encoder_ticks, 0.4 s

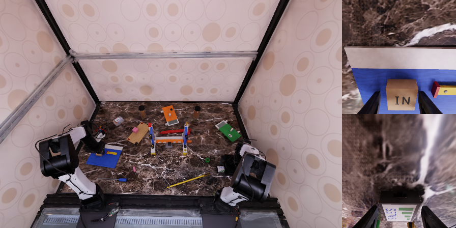R joints -29 87 42 -52 -13 60, 187 -362 19, 0 27 -96, -100 0 0, 60. L joints 19 102 61 -49 0 27, 282 404 25, 0 0 -100, -13 -99 0, 54. Camera -121 -72 885, 64 2 -77, 2 -100 -1
1717,3043,2528,1452,1899,2729,60,2260,3212,2747,1488,2045,2354,54

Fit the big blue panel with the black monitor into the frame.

1717,3043,2528,1454,1899,2734,17,2258,3211,2746,1488,2045,2352,12
